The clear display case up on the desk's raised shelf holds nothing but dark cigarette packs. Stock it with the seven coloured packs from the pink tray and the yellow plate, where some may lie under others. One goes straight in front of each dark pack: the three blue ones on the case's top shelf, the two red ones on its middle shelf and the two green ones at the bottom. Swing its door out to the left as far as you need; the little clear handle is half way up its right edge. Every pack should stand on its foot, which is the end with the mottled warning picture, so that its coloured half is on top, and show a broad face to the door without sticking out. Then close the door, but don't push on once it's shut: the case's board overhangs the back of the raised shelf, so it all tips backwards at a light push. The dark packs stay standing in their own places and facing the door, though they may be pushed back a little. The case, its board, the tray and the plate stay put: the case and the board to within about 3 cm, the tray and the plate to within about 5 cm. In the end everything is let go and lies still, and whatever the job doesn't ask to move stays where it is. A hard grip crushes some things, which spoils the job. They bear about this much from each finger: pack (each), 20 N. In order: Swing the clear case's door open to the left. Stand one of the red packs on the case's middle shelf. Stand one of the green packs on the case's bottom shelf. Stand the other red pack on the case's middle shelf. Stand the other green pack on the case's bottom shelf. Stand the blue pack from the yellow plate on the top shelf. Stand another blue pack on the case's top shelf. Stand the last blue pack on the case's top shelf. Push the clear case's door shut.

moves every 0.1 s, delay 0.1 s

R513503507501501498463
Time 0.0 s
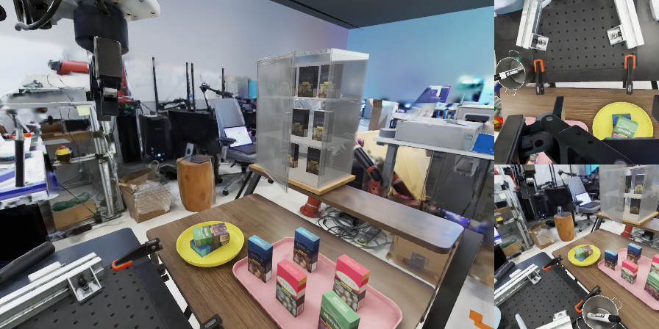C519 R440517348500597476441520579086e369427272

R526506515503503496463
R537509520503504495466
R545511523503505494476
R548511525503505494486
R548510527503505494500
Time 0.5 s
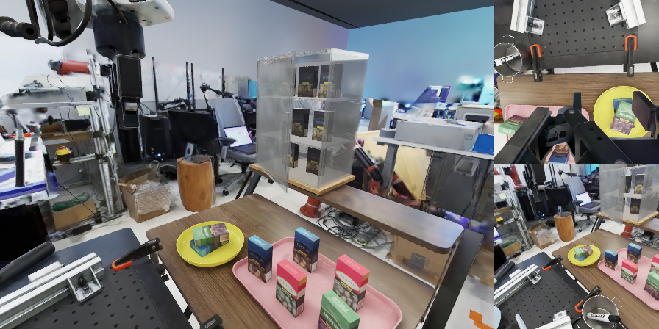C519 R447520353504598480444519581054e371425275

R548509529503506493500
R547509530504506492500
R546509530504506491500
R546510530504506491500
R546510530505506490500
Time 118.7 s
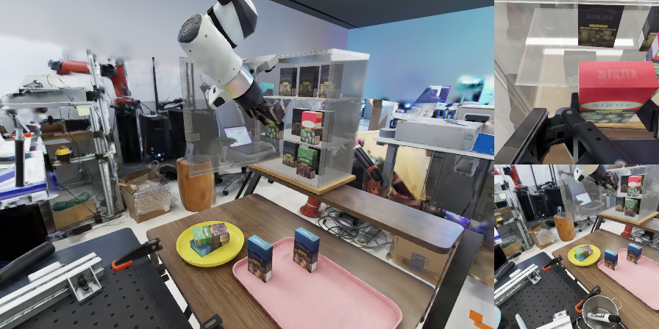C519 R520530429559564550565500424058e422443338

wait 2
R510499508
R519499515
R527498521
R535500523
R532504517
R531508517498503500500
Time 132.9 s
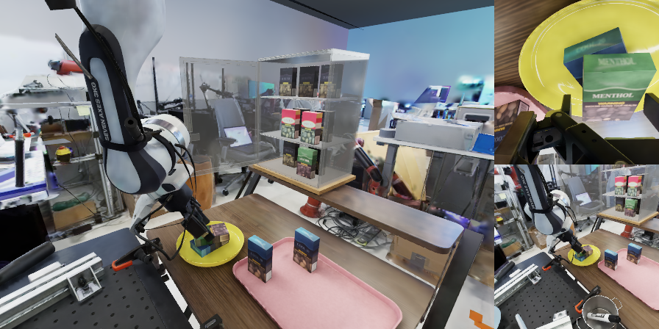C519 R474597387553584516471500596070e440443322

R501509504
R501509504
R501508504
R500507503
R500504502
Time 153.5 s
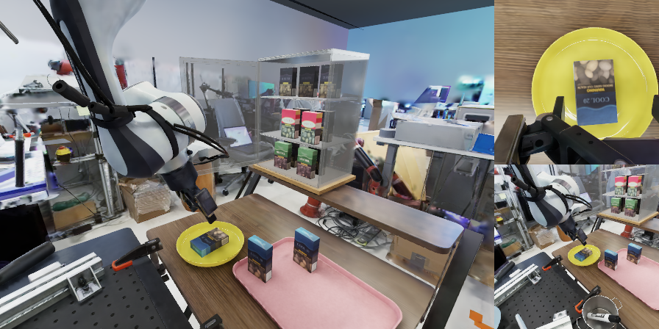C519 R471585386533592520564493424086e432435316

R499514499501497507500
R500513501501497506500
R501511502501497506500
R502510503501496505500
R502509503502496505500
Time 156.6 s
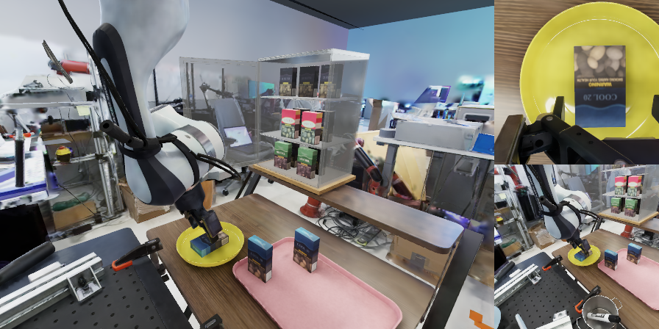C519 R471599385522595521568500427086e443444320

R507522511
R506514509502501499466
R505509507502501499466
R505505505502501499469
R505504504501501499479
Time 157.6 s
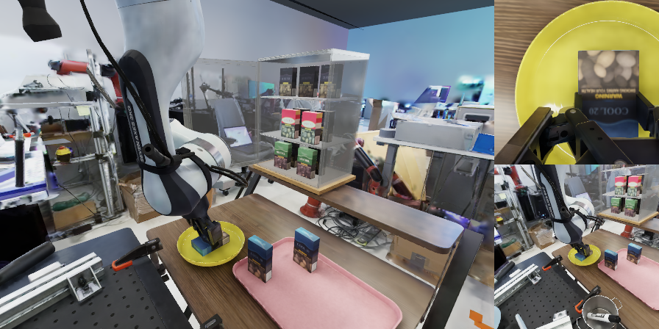C519 R473605388522595522568501427052e448450323

R501503500
R500502500
R500502499
hold
R499494499
R499487499
R498467498
R496447496
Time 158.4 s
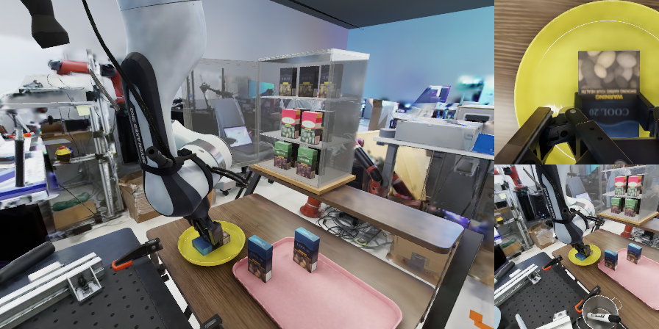C519 R473605388522595522568501426052e448450323

R495449495
R494456493
R493469492
R492480492
R493485493
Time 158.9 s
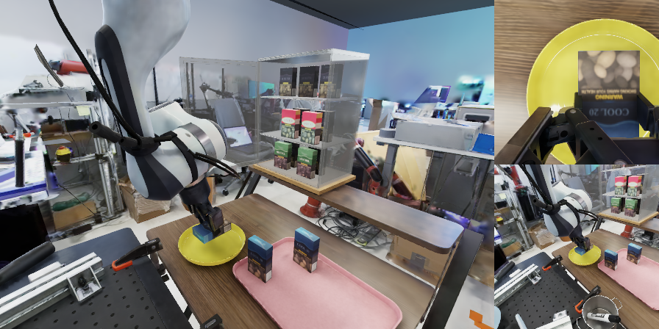C519 R474596389523595521567501426052e443444321

R494487495
R496487497
R498489499
R499492499
R499497499
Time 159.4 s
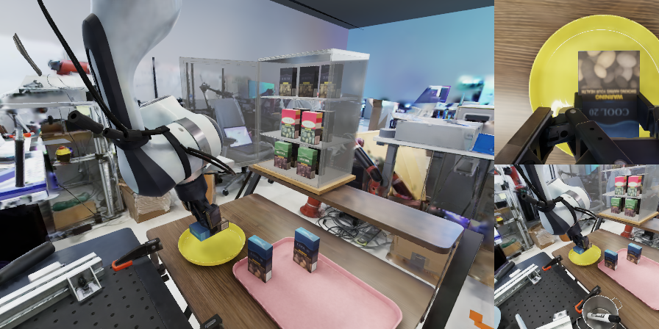C519 R472593387522595522568501427052e440441320

hold
R500503500
R501503501
R501503502
R501503502
R501503502
R501503502
R501503502
R501503502
R504496510502508499500
R507489518505515498500
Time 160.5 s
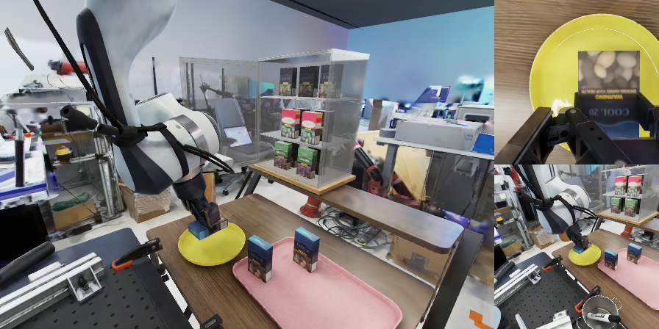C519 R472592387522595522568501426052e439440319

R509481523507522497500
R509476525508525496500
R509471523509526496500
R510467520510527497500
R511464517512527497500
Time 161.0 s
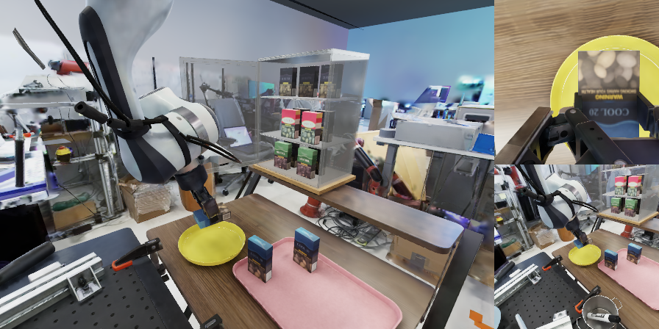C519 R474588394527593524550507414052e437440320

R511462514512527498500
R510462512513526498500
R510462512513526498500
R510462511514525499500
R509461510514525499500
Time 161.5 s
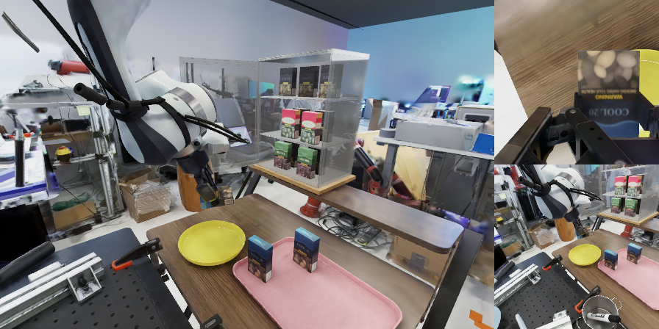C519 R477576401534590529517524404052e432435318

R510461509515524499500
R510460508515524499500
R510460507516524499500
R511460507516524499500
R511460506517523499500
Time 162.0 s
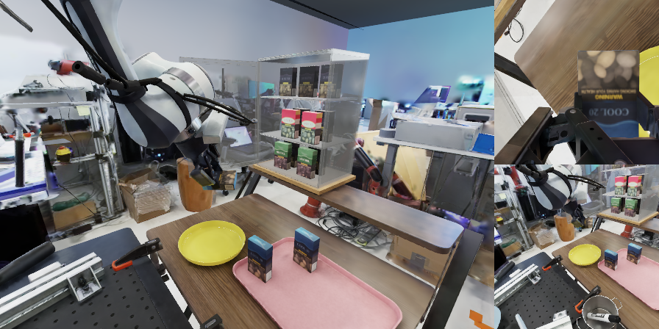C519 R479565406539585534488542410052e427432315

R512460506517523499500
R513460505517523500500
R514460504518523500500
R514460503518522500500
R515460503518522500500
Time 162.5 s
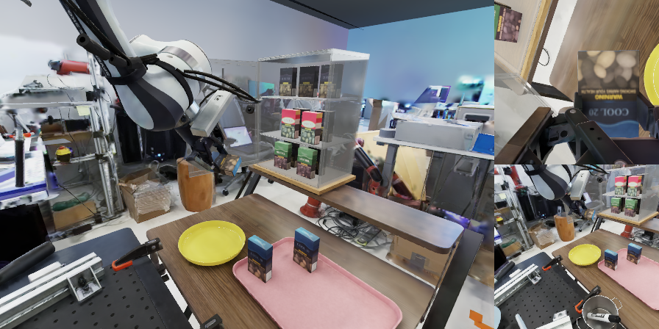C519 R482555409545580539464556425052e422429312

R515460502519521501500
R515460502519521501500
R515461502520521502500
R515461502520520502500
R515461502520520502500
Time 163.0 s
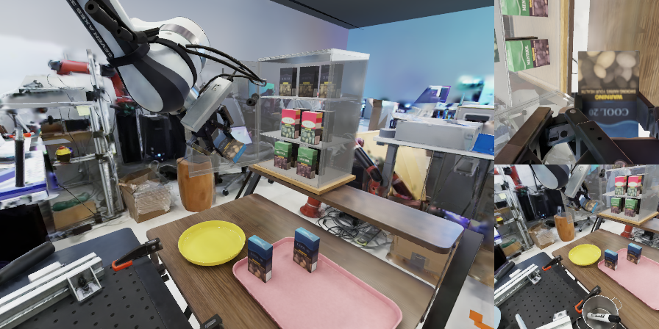C519 R486542412551573545442568454052e418426308

R515461501521519502500
R516461501521519503500
R516461501521519503500
R517461501522518503500
R516461502522518503500
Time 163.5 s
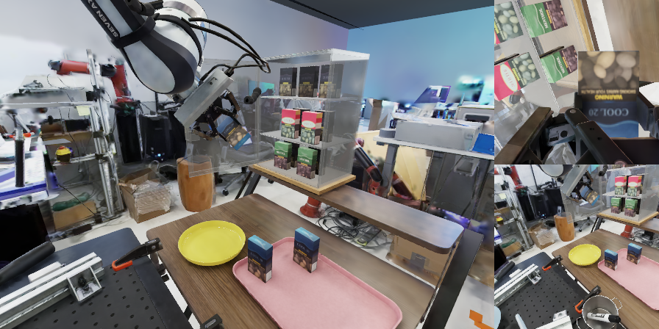C519 R490531413556567549429570487052e414425306

R517462502522518503500
R518462502522517503500
R519463502523517503500
R519464502523517503500
R520464502523516503500
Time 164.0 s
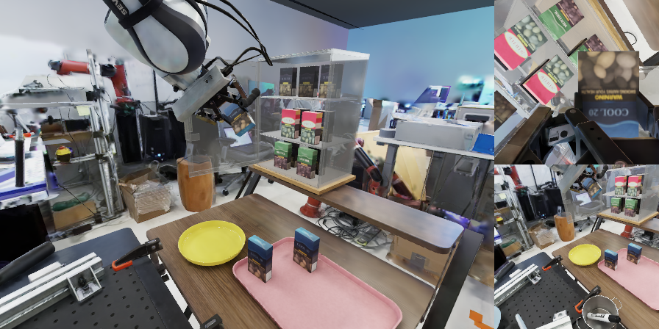C519 R495521415561559553424561520052e412424304

R520465503523516503500
R521465503524515503500
R521466503524515503500
R522466504525514503500
R522466505525514503500
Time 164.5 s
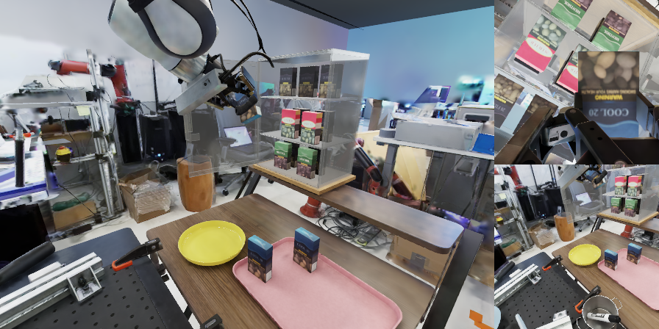C519 R501512416567550555426545550052e411423303

R524467506526513503500
R525467507526512503500
R530468511526511503500
R533471514525510503500
R528478513519507502500
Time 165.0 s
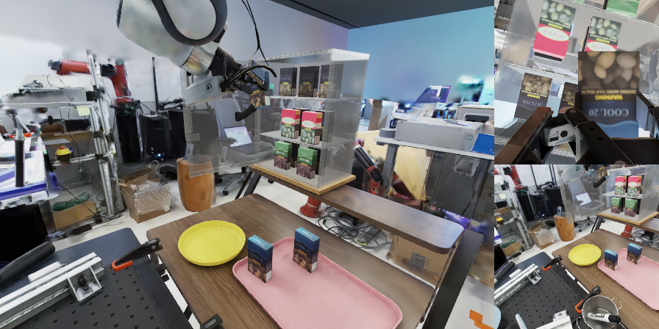C519 R509503418573539557434520572052e411424304

R528485514514505501500
R527488515511503501500
R526489515509502500500
R524489514508502499500
R522490513506502499500
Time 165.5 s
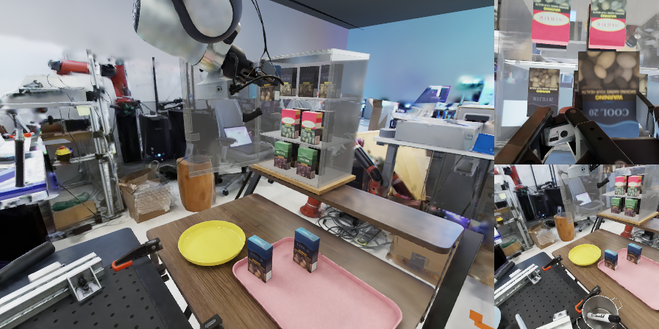C519 R517500421575534557438506578052e415425306

R519490511506501498500
R517490510505501498500
R516490509505501498500
R515490509505501498500
R515490508505501498500
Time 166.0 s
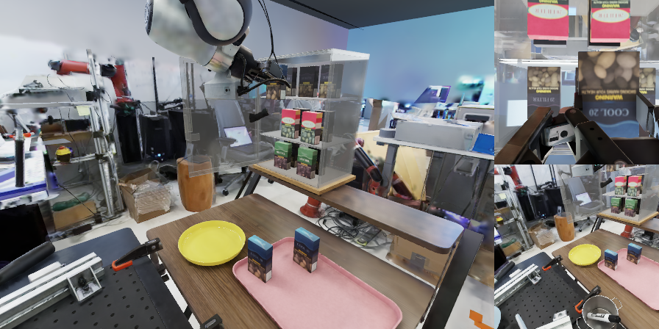C519 R521499424575532557439503579052e419427308

R512491506504501498500
R510492505503500498500
R508492504503500497500
R507492503503500497500
R506492503503500497500
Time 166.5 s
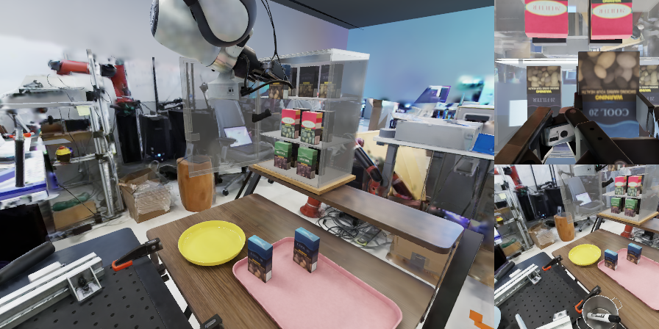C519 R523499425576532557440501580052e420427309

R506491503503500497500
R504493503
R503495503
R501498502
hold
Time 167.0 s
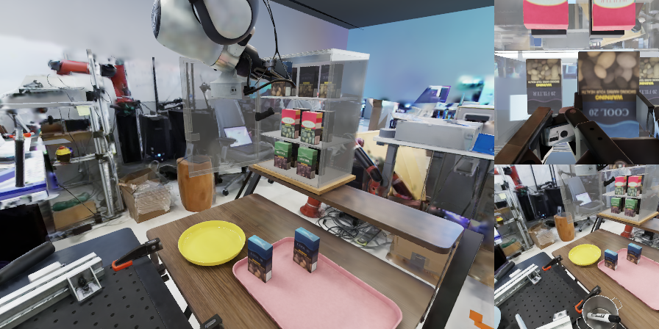C519 R524497426576529558440500580052e421427309

hold
hold
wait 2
R511500507
R522501515
R531502522500500499500
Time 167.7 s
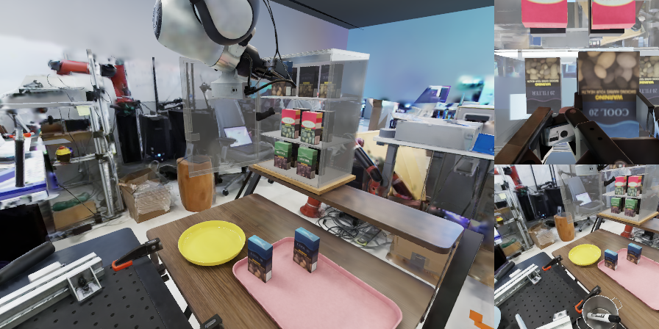C519 R525496427577528558440499580052e422428310

R535505525500500499500
R528506522
R525505520
R522503518
R519501516
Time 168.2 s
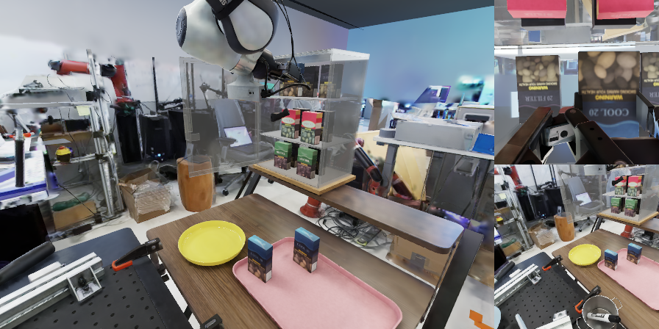C519 R534497433577526558440498580052e430433314

R516501515
R512502513
R509502512
R507502511
R506502510
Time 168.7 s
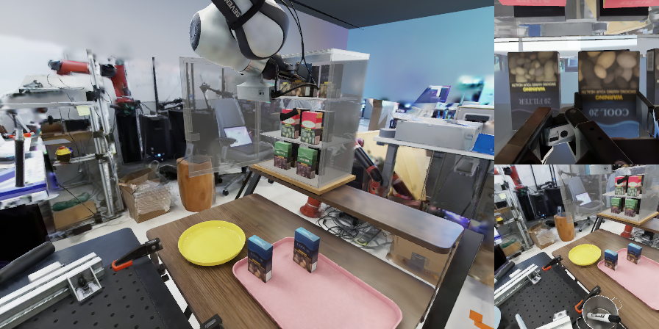C519 R541496437578524558441499580052e435437317

R503502508
R501505505
R500507503497499501500
R499506502497499501500
R498504502
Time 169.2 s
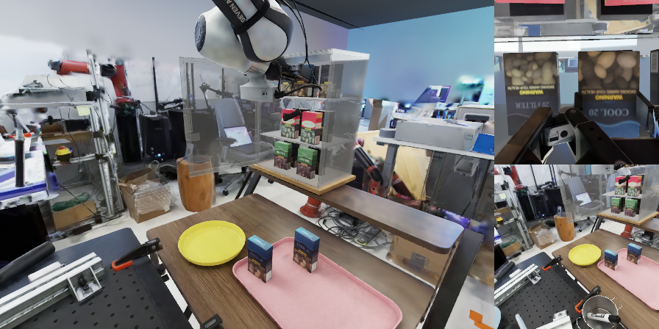C519 R543497439578525558441499580052e437439318

R498502502
R498502502
R498502502
R498502502
R498502501
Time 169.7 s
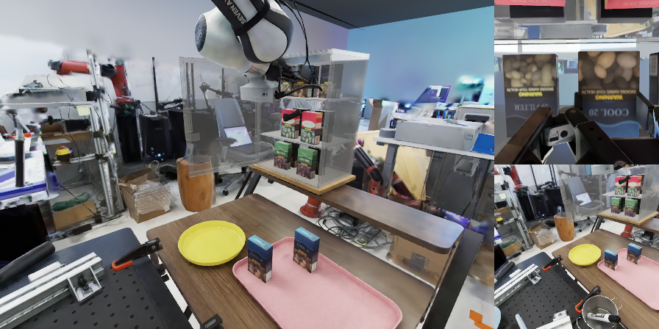C519 R543498439577526558440500580052e437439319

hold
hold
hold
hold
hold
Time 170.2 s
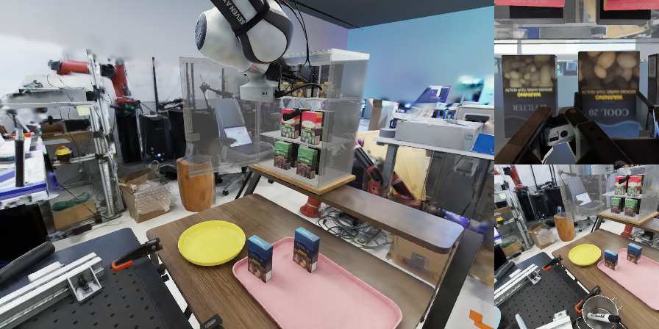C519 R543498439577527558440500580052e437439319

hold
R499501500500500500520
R499501500500500500520
R500501500501500500517
R500500499501500500507
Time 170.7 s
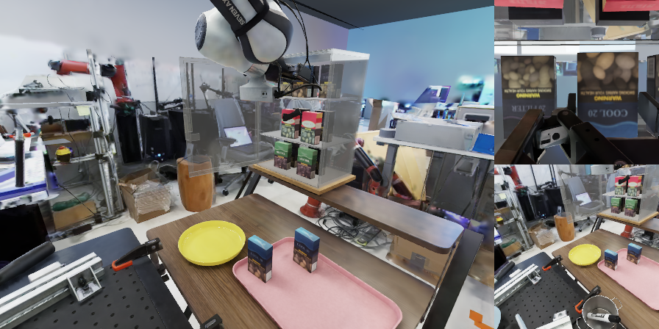C519 R542498440577527558440501580068e437439319

hold
R501498499
R501498499
R501498499
R501498499
R501498499
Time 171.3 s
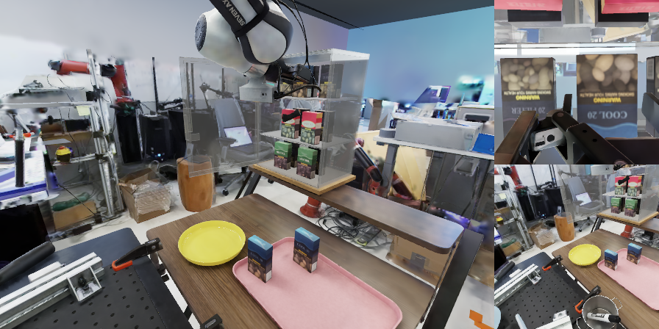C519 R542498440577527558440500580071e437439319

R501498499
R500498499
hold
hold
R499498500
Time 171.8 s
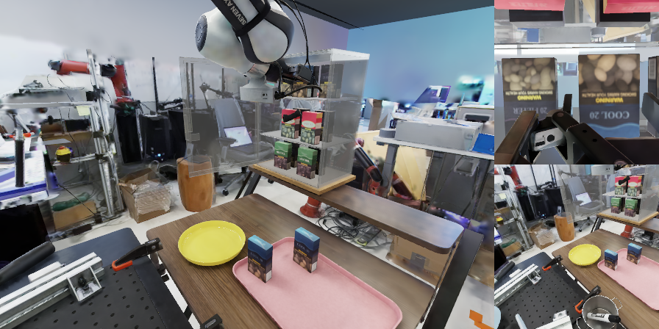C519 R543498439577527558440500580071e437439319

hold
hold
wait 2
R491497491
R481495483
R470493474
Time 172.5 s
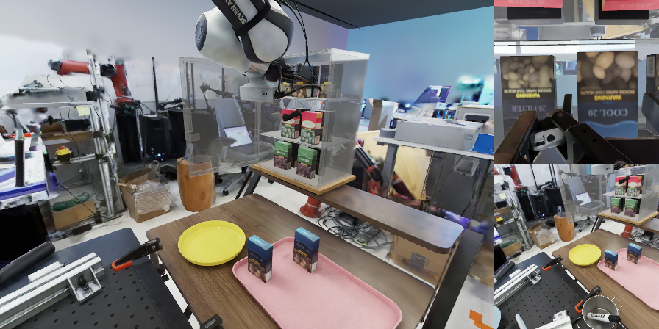C519 R542498439577526559439500579071e436438318

R461492467
R459492466
R457493462500505504500
R457494460502508508500
R460496460503510510500
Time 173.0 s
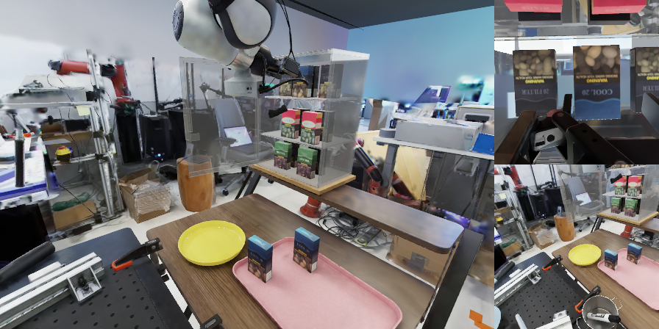C519 R532495433576526559439499579071e428432313

R462499459505512513515
R465501458506514517515
R468503459507515519513
R471504460507515521500
R473504462508514521500
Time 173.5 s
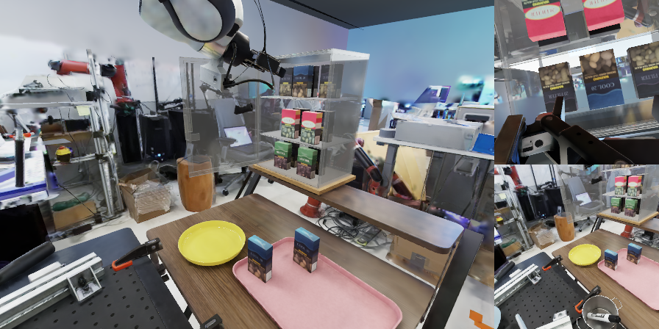C519 R519493421579537550455479587086e415425305

R475505463509513521500
R477506465510513521500
R478506466511513521500
R479507468512512521500
R480507469512512521500
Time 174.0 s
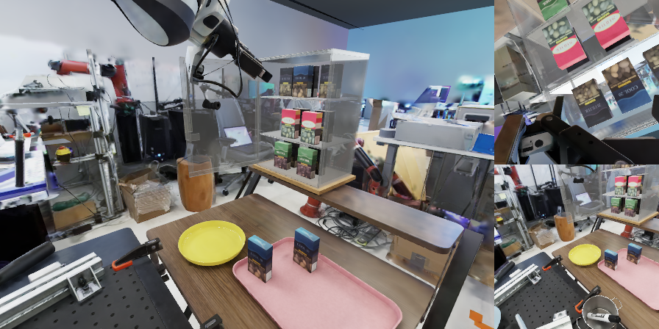C519 R512495410575551542479459589086e405422299

R482508471513512521500
R483509472513512521500
R483510475514511520500
R484511477514511520500
R485512479515511520500
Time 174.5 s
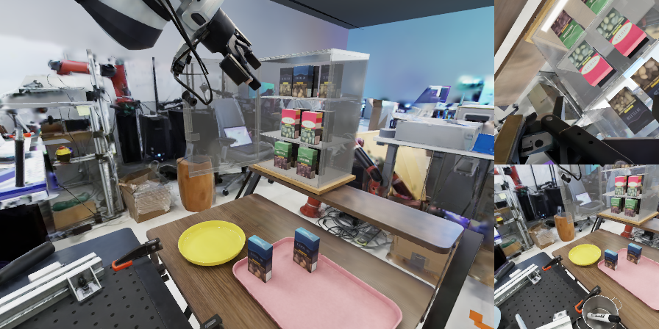C519 R507499401567564538508443582086e399421294

R487513481515511520500
R488514482515510520500
R490515483515510520500
R491516485515510520500
R492517486515511521500
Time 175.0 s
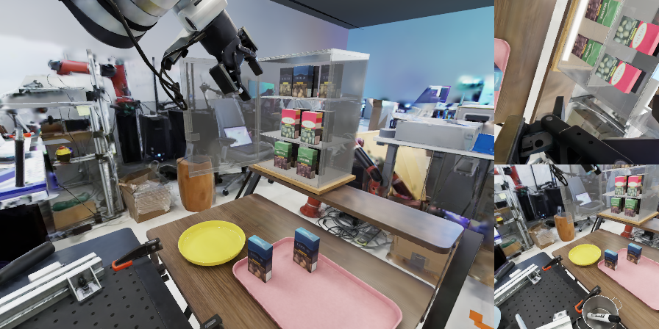C519 R504505394555574540536436568086e398421289

R493517487515511521500
R494518487514511521500
R494519487514511521500
R494520487513511521500
R495520488513510522500
